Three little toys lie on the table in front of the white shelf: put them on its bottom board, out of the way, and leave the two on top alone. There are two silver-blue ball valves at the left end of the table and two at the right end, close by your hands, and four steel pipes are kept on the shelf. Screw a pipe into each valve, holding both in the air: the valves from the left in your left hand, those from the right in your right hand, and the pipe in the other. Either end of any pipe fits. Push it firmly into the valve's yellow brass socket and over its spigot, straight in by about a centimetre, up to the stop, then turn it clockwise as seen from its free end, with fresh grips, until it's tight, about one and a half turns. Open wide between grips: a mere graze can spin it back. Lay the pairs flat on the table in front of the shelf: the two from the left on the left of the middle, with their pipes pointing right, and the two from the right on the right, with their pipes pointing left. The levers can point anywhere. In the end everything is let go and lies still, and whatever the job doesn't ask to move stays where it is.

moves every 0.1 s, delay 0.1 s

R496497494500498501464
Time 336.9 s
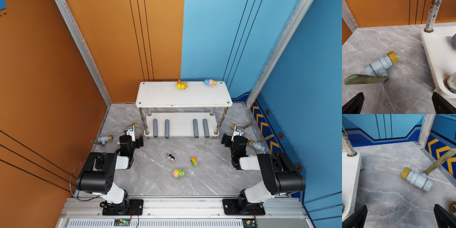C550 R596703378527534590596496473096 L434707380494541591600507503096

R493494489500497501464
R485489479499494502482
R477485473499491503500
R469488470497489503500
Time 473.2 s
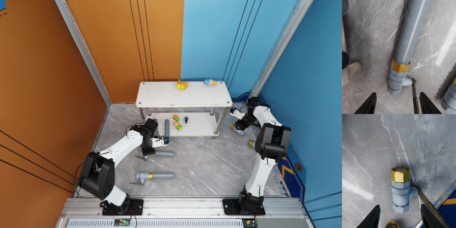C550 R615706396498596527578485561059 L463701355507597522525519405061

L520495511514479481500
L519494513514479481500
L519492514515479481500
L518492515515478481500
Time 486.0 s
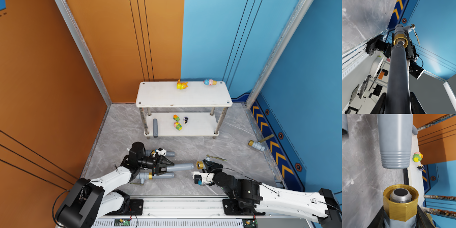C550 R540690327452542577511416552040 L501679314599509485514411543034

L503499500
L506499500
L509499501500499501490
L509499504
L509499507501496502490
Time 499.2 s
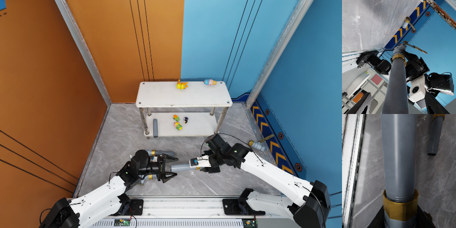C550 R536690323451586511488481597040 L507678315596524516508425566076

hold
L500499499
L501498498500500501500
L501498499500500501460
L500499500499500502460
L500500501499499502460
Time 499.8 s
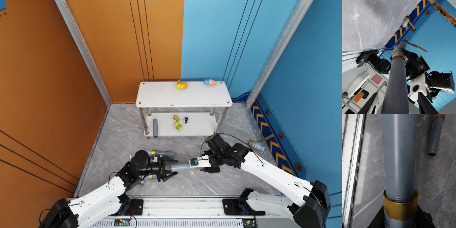C550 R536690323451586511488481597040 L507678314596523515508425565036

L500499501499499501464
L500498502500499501467
L500498501500500501467
L500498501500500501467
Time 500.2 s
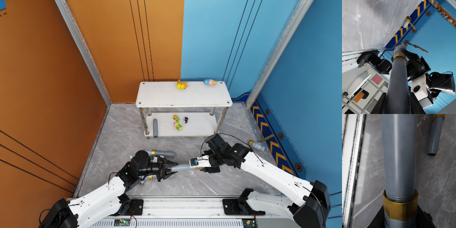C550 R536690323451586511488481597040 L507678314596524515508425566034

R497498501500500501490 L500498501522505504490
R494496501500499502490 L500499501545511507490
R492495500501499503490 L500499501563516509490
R490493501501498504490 L500499501573518511490
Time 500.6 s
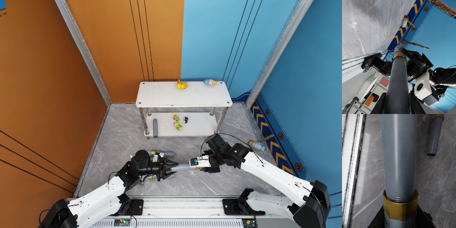C550 R536690323451586511488481597040 L507679314596524515517410540034

R490493501501499504490 L501499500556514508490
R490493502501499504490 L501499500558515508490
R490493502501499504490 L500499501564516509490
R490493502501499504490 L500499500573519511490
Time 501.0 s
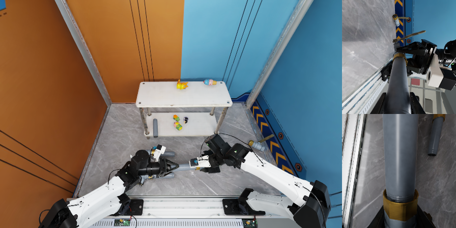C550 R536690322451586511487481597040 L506681315596524515527405481034

R490493503501499504490 L501499500579520512490
R491493503501499504490 L501499499581521512490
R491493503501499504490 L500500500582521512490
R491493503501499504490 L500500499582521512490
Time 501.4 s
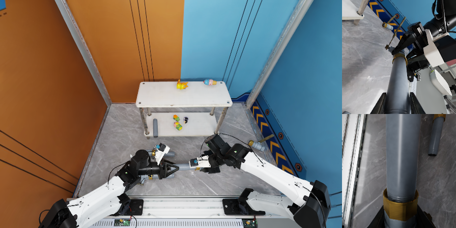C550 R535690322451586510487481597040 L505682318596524514525448418034

R491493503501499504490 L500500499583521512490
R492493503501499504490 L501501499583521513490
R492493503501499504490 L501501499583521513490
R493493502501499503490 L501502498583521513490
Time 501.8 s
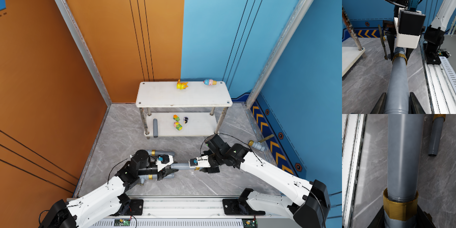C550 R535690322451586510487481597040 L505681321596525514508524403034

R493492502501499503490 L501502498582521513490
R494493502501499503490 L501503498582521513490
R494494501501499503490 L501504498582521513490
R498497500 L501505498580521513490
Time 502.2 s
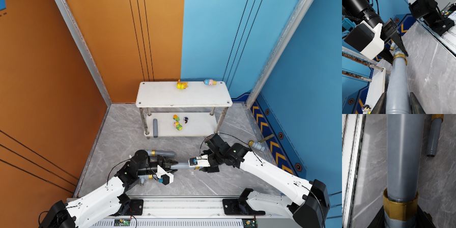C550 R535689323450586511489481597040 L505677322596525515485586450034

R501500500501499501490 L501505498578521513490
L501504498559516510490
R504503498500498499490 L501504498537511506490
R507504498500499498490 L501504498519506504490
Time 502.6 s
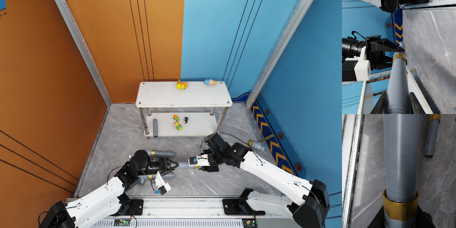C550 R534689324450586512489480597040 L506674322595525516473595513034

R507505497 L501504498509504502490
R507505497 L501504498504503501490
R507505497 L501505498
R507505497 L501504498500502501540
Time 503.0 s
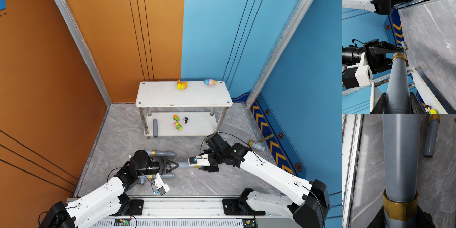C550 R534689324450585512490480597040 L506674322595525516472593522034

R507505497499499497490 L501504498499502500540
R507505496499499497490 L500504497499501500536
R512508496499500495490 L500501497499501499505
R513509495498501494490 L499499497
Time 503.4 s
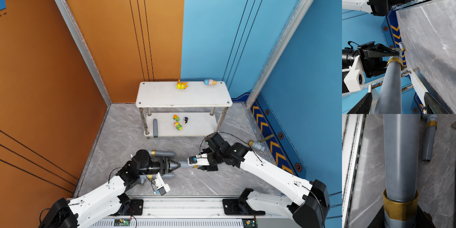C550 R533688324446583512488478597040 L507676322595527515470593521075

R513509495498501494490 L500499498
R512510495498501494490
R510510497498501494490
R508508499499502495490 L500500499477494497500
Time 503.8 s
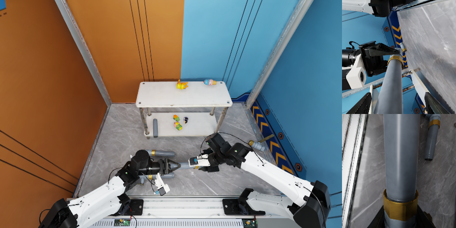C550 R534688323448585511487480597040 L507676321595526514471593521075

R506507500499502496490 L500501500454489494500
R504505500 L500500500436484491500
R502503500 L499501501427482490500
L499501501422481489500
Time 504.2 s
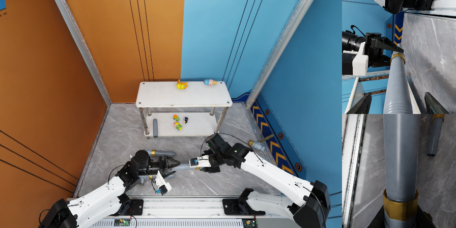C550 R536689323451587511487480597040 L506678322596526513481591463075

L500501500420480489500
L500501500418480489500
L500501501418480489500
L499501501418479489500
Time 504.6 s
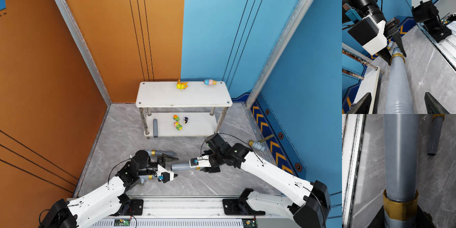C550 R536689323451587511487480597040 L506680321596525512499549413075

L500501501417479489500
L500501501417479489500
L500501502418479489500
L500501502418479489500
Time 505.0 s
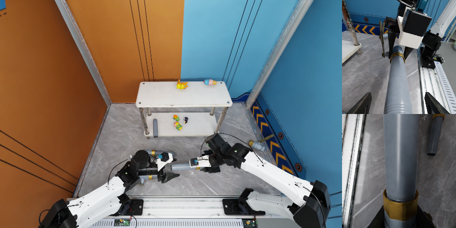C550 R536689323451587511487481597040 L506682318596524513519471406075

L500501502418479489500
L500501502418479489500
L500501502419479489500
L500501502419480489500
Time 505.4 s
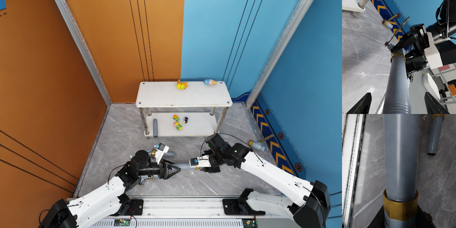C550 R536689323451587511488481597040 L506681315596523514527412460075

L500501503419480489500
L500501503419480489500
L500500502419479489500
L500500503442484492500
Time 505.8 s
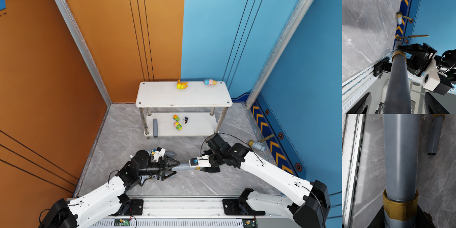C550 R536690323451587511488481597040 L507679313596524514517409539075

L499500503464490495500
L499500504482494498460
L499500503492496499460
L499500503497498500472
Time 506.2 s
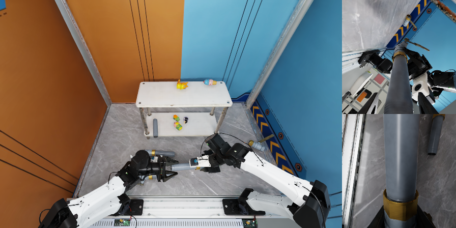C550 R536690323451587511488481597040 L507678313596524514510425565036

L499500503499498500492
L499501503500498501494
L499500503500499501495
L499500503501499501495
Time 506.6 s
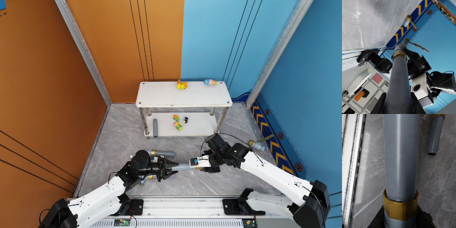C550 R536690323451587511488481597040 L507678313596524514509426566034

L500500503501499501505
L500500502
L500500502
hold
R497498500501499501490 L500500501523505504500
R495497500501499502490 L500500501545511507500
R493495501501499503490 L500500501563515510500
R491494501501499504490 L500500501573518511500
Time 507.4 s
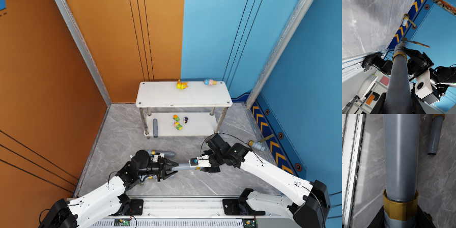C550 R536690323451587511488481597040 L507679314596524514517410540034

R491494501501499504490 L500499501578519511500
R492494501501499504490 L501498500581520511500
R492494501501499504490 L501498500582520512500
R492494501501499504490 L501497500583521512500
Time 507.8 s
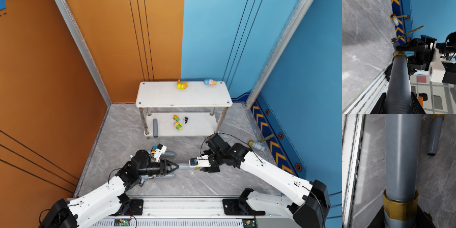C550 R536690323451587511488481597040 L506682315596525514528410466034

R492494500501499503490 L501497499583521512500
R493494500501499503490 L502497499583522512500
R493494501501499503490 L502497498583522512500
R494495501501499503490 L502497498583522512500
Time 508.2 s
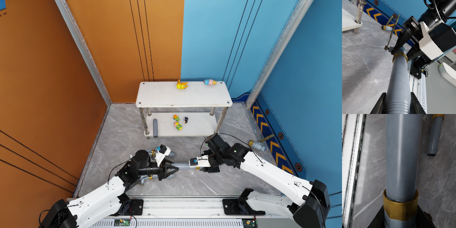C550 R535690323451586511488481597040 L505683319596525514523465409034

R494495501501499503490 L502498497583523512500
R494495502501499503490 L502498497583523512500
R495495502501499503490 L502499496583523512500
R495495502501499503490 L502499496582523513500
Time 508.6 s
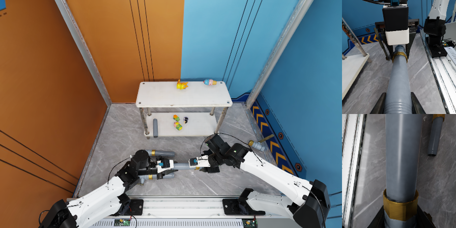C550 R535690323451586511488481597040 L505681322596526515502543410034

R495495502501499503490 L502499495582523513500
R495495501501499503490 L503500495582523513500
R498497501501499501490 L502501495582523513500
R501499501 L502502496581523513500
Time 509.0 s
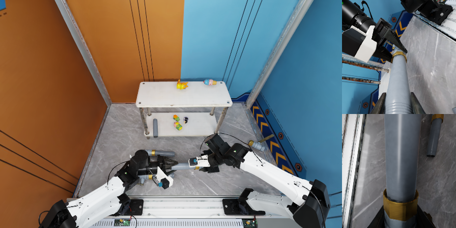C550 R535689323450586511488480597040 L505677323595526516480592468034

R504500501500500499490 L502502495559517510500
R506502498 L503502494539513507500
R507503497 L503502494522509504500
R507503497497501498490 L503503494513507503500
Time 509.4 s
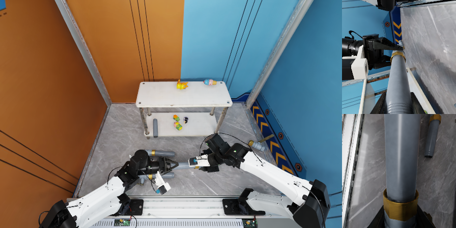C550 R534689324450585513487478597040 L506675323595526517472595511034

R507503496497501498490 L503503493510506502540
R507503495497501498490 L503502493508506501540
R508504496497502497490 L502502494503504500525
R511506497498503495490 L501500496
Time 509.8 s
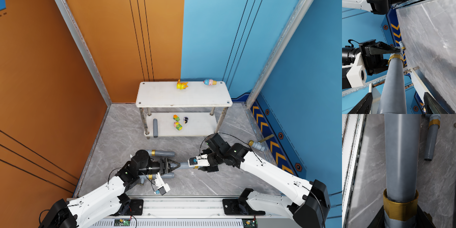C550 R533688324447584511486478597040 L506676322595527516470593522074

R511506497498503495490 L500500497
R511506497498502495490 L500500497
R510505498499502495490
R508504499499502496490
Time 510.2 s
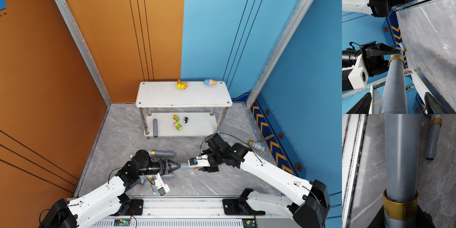C550 R534689323449585510487481597040 L507677321595527514470593522075

R506503501500501497490
R504501501
R502501502
hold
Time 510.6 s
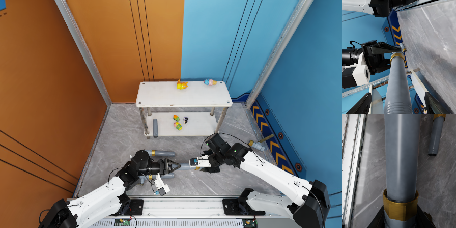C550 R536690323451587510488482597040 L507676321595526514471593521075

hold
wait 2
L494499500497499500500
L489497499493498499500
R505504500501501499490 L478496497485497498500
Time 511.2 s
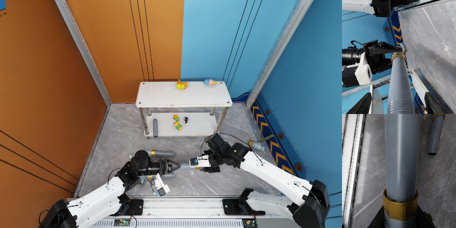C550 R536690323451587510488481597040 L506675321596525514473594520075

R510508499500501498490 L470498496477495499500
R520517498500503495490 L469501497473493498500
R528527495498504491490 L473502496470493496500
R534535492497504489490 L482502503472490493500
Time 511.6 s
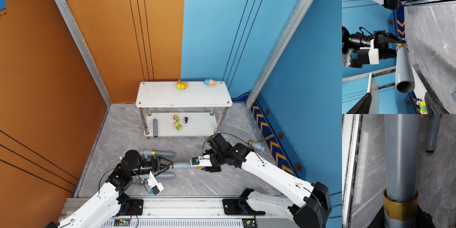C550 R540691324453587513490480598040 L496670322596521520478598503075

R536536492497504488490 L488504510474487492500
R537535491497504488490 L493504516476485490475
R537534491497503487490 L493498523480481489475
R537534490497503487490 L492493529482478488486
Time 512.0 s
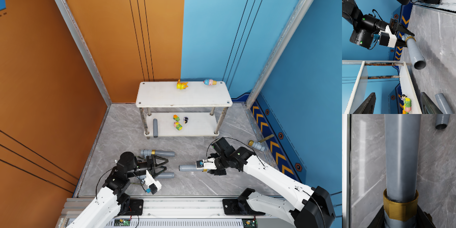C550 R550700323463592514494482598040 L493673324595519526487596477051

R538536489496503487490 L491491532484476487500
R539536488496503487490 L491491533485476487500
R538536489496503487490 L490492533485475487500
R532537489497502488490 L490493533485475487500
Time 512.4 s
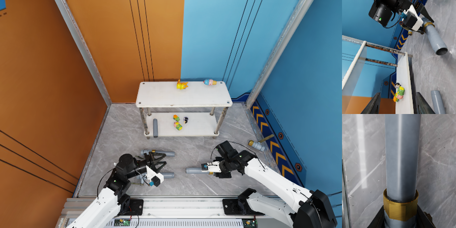C550 R560708322473595514498485599040 L490672332590513542505592461050

R526539489497501490490 L489494533485475487500
R518536489496500492490 L488496533485474487500
R513531491496500494490 L487496533485474487500
R509523492496500495490 L486497533486473486500
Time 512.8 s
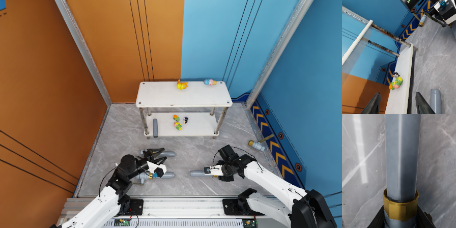C550 R565717321478597514498485599040 L488673338582512556523583449050

R508517492496500496490 L484498533487473485500
R509514489496500496490 L484498533488473485500
R510514487495500495490 L483498532489473484500
R510513485494500495522 L482498530490473483500
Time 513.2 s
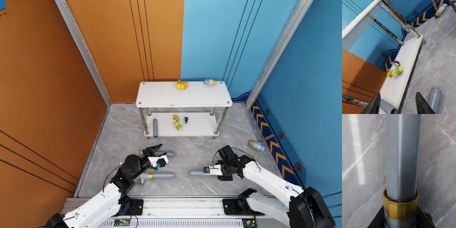C550 R564717323477596517499482598040 L486676345569513571543571444050

R510511485493500495522 L482497529491473483500
R512498484494500495520 L481497529492472482500
R515487480493500495500 L481498528492472482500
R521475478492501494500 L481495526494474483500
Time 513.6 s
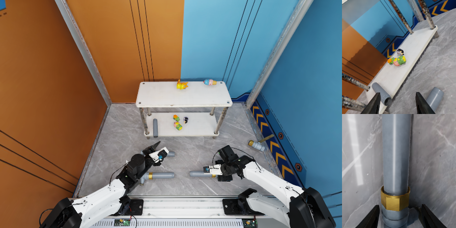C550 R564715324476595521499479598061 L483681351554517582563557447050

R528472473490502493500 L482491524496477484500
R533474467487502492500 L484488523498479484500
R527489465485501492500 L489485518500484488500
R533498465484502493500 L490487519499483487500
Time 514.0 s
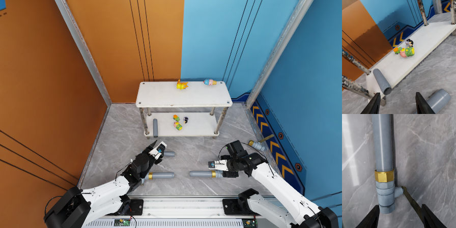C550 R570701325477594526504474596061 L479685355540519589577545455050

R539503468484505494500 L488490521498480485500
R547501476486508494500 L487495524495477483500
R544499482488506496500 L485498525494475482500
R539501488487504497500 L484497525494474482500
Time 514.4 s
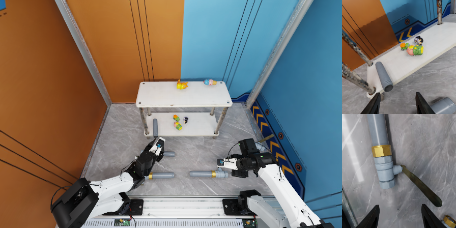C550 R583698325484595528516475595061 L477687360527522594589532467050

R535503493487503498500 L484500524493474482500
R531506498487502500500 L483504523492474483500
R529506502488503501500 L482508522491474484500
R528506506489504501500 L482510520491477487500
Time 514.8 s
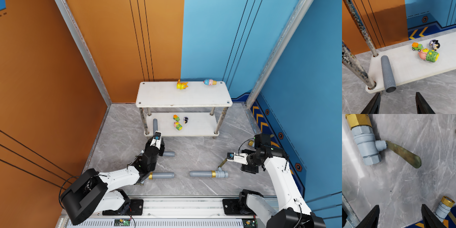C550 R597696329489596525524478595061 L476688366511526596598513485050

R526506510491504501500 L483511518492479489500
R525507512491505502500 L483511515493483493500
R525509512491506502500 L485510513495485496500
R524510513491507502500 L487508512497489498500
